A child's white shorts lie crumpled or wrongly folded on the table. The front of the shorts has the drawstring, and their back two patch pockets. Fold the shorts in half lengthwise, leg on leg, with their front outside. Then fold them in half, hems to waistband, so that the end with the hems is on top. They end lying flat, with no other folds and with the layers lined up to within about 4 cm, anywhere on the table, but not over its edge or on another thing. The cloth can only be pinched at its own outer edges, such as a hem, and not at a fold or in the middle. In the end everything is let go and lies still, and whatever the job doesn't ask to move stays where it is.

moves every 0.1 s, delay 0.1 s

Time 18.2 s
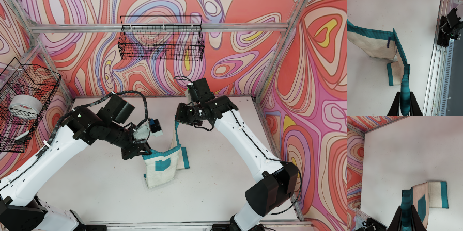C550 R500654369452576545586551506011 L475651331560579507528487405011

R542469493500508505490 L539480494482475494490
R529476491500505504490 L529486498488480495490
R526477490501504504490 L533485501489480495490
R528478489501504505490 L538484501489479494490
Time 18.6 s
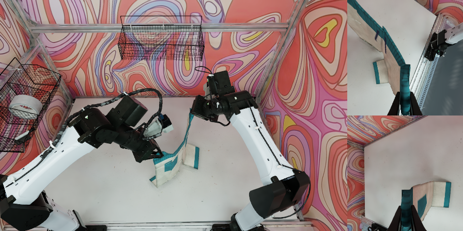C550 R513648371455575550584553496011 L484646326562578505545470416011

R522480489502503504490 L534485503492483494490
R527477490503504505490 L537486501492483492490
R528476490503504505490 L539485502491480490490
R532475490503505506490 L548481501491478487490
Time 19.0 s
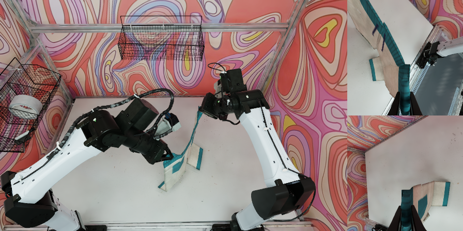C550 R521645371456573551582556490011 L492644323563577507556460428011

R536475491504506506490 L554479499491477485490
R533477489504505506490 L554480501490476484490
R529478488504504506490 L553481503490474483490
R527480489504505506490 L551482505491474482490
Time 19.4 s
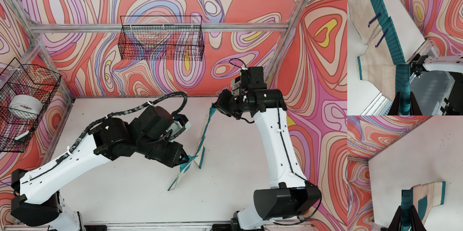C550 R534640372457571556577561483011 L505641318569572511564447445011

R524482489504505506490 L549482505492475481490
R514485489504503504490 L538484508495481484490
R511486489505502504490 L535488508496482485490
R510487489504502504490 L533492508496484486490
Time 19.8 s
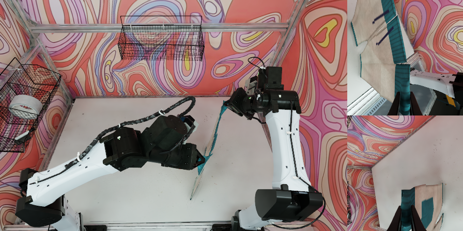C550 R543638371458568560572565477011 L515637316575564519566434463011

R511489490504503504490 L533496506496485487490
R508492491503502503490 L529497506498488490490
R504494491503502503490 L526497507499489490490
R503495492503501503490 L523496507499490491490
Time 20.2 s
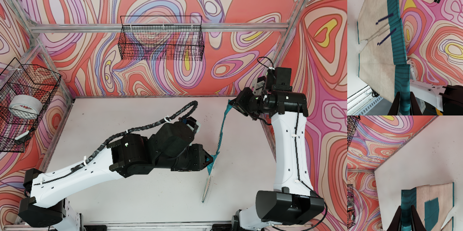C550 R547636371458565563570568476011 L521637315577558525564427474011

R504494493503502503490 L522497506499491491490
R505493494504502502490 L522497505499491491490
R504492494504502502490 L522498505500491492490
R504493494504503503490 L522499504500492492490
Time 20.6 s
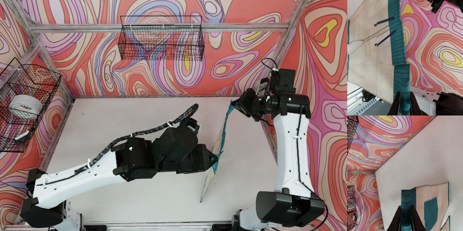C550 R550636370458565564568569474011 L524636315579555529561423481011

R502492494504502503490 L520500505500493493490
R500493495503501502490 L517500506501494494490
R498493495503501501490 L514499506501496496490
R497493496503500501490 L513499505502497497490
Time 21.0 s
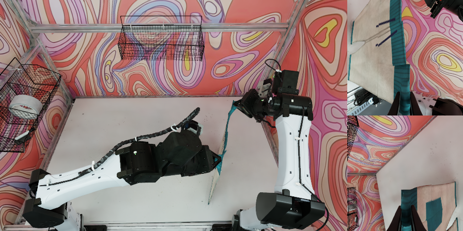C550 R551636370459564565567570473011 L526636315579552532559420485011

R497493496503500501490 L512500504502498497490
R498493496503500501490 L512499504502498497490
R498494496503500501490 L510498503502499497490
R498495496 L507497502
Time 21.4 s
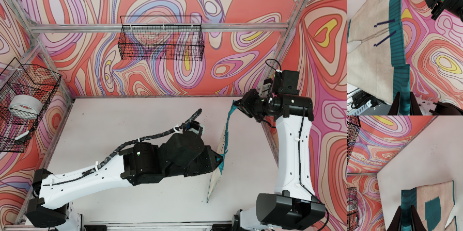C550 R551635369459563566566570474011 L528637316579551534558420485011

R499498498 L503496502
L501495501
R500503501 L500496500
R500503501 L499497500
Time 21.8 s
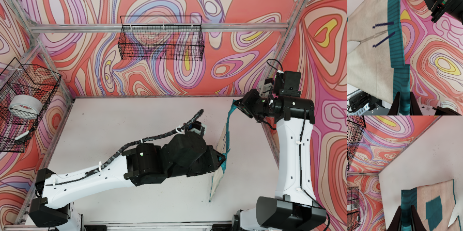C550 R550634368458561567566571476011 L530637316580550535557419485011

R500502501 L499498500
L499498500
L499498500
L499498500
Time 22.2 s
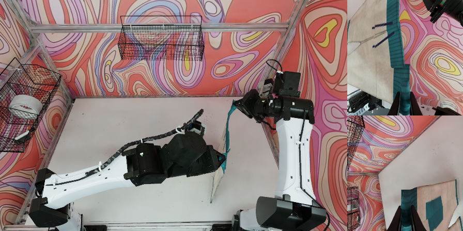C550 R550634368458562567566571475011 L530637316580550535557419485011

L499498500
L499498500
hold
hold
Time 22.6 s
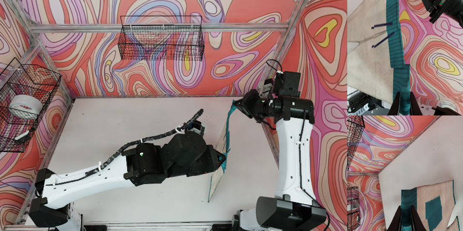C550 R550634368458562567566571475011 L530636316580549535557419485011

hold
hold
hold
hold
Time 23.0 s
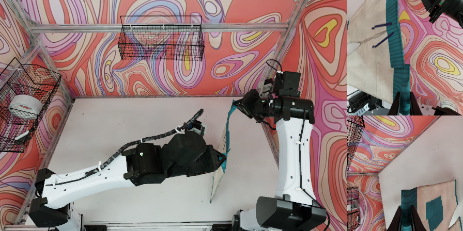C550 R550634368458562567566571475011 L530636316580549535557419484011

hold
hold
hold
hold
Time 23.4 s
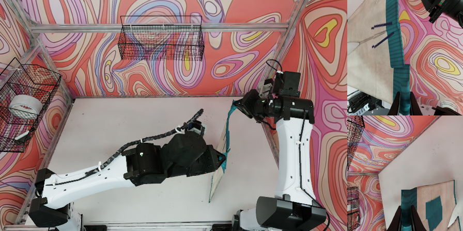C550 R550634368458562567566571475011 L530636316580549535557419484011

hold
hold
hold
hold
hold
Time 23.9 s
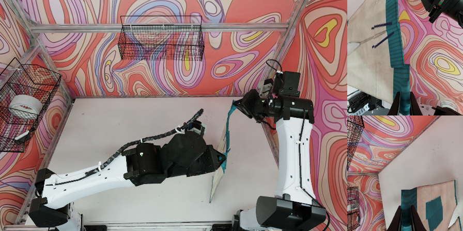C550 R550634369458562567566571475011 L530636316580549535557419484011

hold
hold
hold
hold
hold
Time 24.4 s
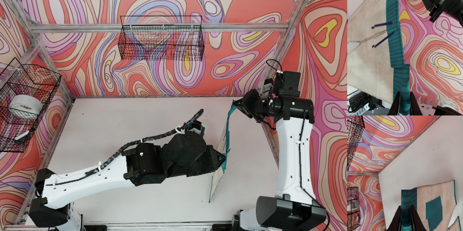C550 R550634369458562567566571475011 L530636316580550535557419484011

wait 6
R487506504500500499490 L487505504501500502490
R474512509499500497490 L474511509501500504490
R467516512499501496490 L466516510501500505490
R466517513499502496490 L461517514502499505490
R470517515499504496490 L461518515502500505490
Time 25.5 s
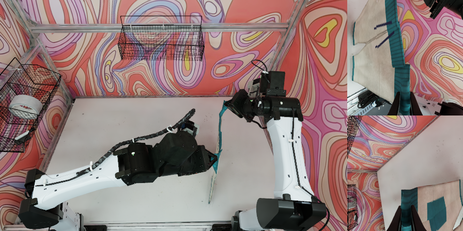C550 R541637370457564564568569476011 L522638318578552535560421484011

R472515516500505496490 L465519513503501506490
R472521517499505496490 L467522514503501506490
R473528518499505496490 L468527513503501506490
R474530517498505496490 L470530512502501506490
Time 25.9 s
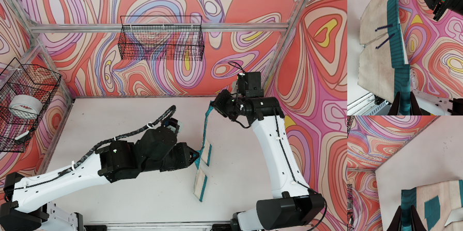C550 R529641374459565564571567477011 L510643322575555536564425483011

R473529517499505496490 L469529513502501505490
R471525518500505496490 L469525513502501504490
R471524517500504496490 L469524513503501504490
R470525517500504496490 L469524513503502503490
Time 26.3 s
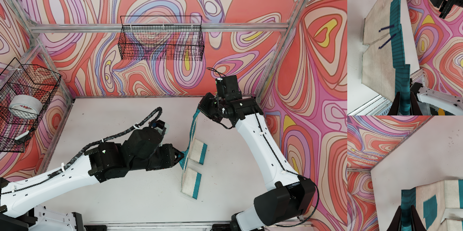C550 R519649378462568563573564475011 L498651326571560537569430482011

R470527516500504496490 L469526513503502503490
R472526514500504497490 L471526512502502503490
R475531513500504497490 L475530510502502503490
R478536512500504497490 L478534509502503503490
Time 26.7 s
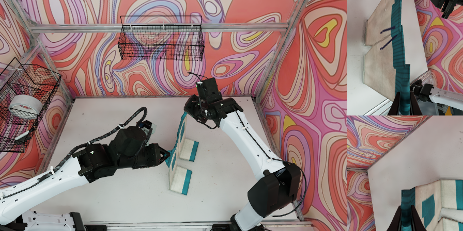C550 R507656381464570562575561475011 L487657330568562539571432482011

R480538511500504497490 L480537509502502503490
R477538512500504497490 L477537511501502503490
R474536513501503497490 L475535511502502502490
R474532512501503497490 L475531511
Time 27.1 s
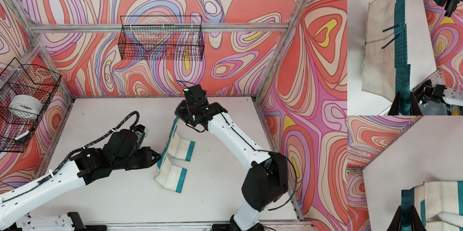C550 R499666384466571561576559473011 L479668334566564539574436481011

R473532512501503498490 L474529510502503500490
R472531512501503498490 L473528511502503500490
R472529512501503499490 L474528510502503500490
R472529513502503499490 L475531508501503500490
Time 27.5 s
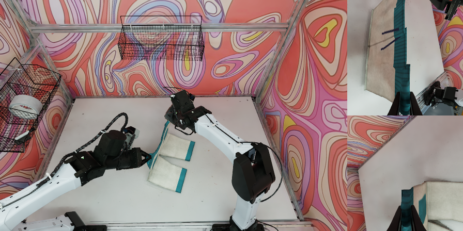C550 R490676387468573561577557473011 L469676338564565540575437482011

R472527514503503500490 L476533507501504499490
R473523514504503500490 L477533507501504499490
R470522515503503500490 L474532508501504499490
R468522515503503500490 L473529508502504498490
